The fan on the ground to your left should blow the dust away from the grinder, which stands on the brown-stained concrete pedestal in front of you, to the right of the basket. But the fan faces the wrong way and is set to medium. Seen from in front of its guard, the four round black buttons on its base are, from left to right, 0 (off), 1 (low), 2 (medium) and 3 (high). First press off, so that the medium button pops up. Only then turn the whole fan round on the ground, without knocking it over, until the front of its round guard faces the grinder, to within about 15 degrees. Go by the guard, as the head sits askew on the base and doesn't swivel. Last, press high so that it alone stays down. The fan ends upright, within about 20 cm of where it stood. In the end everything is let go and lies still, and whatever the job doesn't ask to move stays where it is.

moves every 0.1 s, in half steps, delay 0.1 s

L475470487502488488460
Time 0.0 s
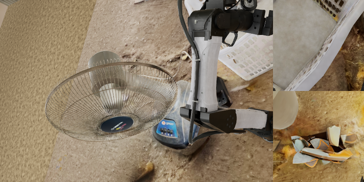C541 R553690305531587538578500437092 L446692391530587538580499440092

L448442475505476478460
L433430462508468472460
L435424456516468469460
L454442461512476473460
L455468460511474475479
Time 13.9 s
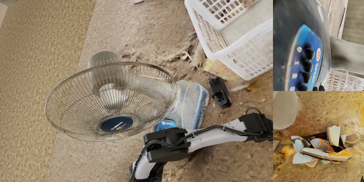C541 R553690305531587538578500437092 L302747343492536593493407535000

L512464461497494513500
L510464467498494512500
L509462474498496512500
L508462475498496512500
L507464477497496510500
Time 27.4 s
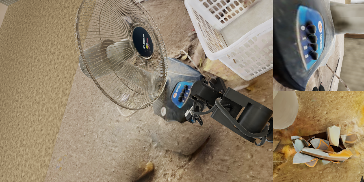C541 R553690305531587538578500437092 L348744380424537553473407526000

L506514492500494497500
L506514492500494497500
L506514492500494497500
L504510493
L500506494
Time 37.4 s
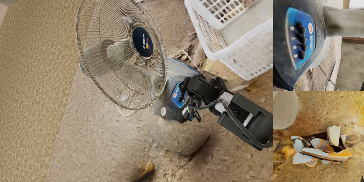C541 R553690305531587538578500437092 L347738380421537549471407523091

done
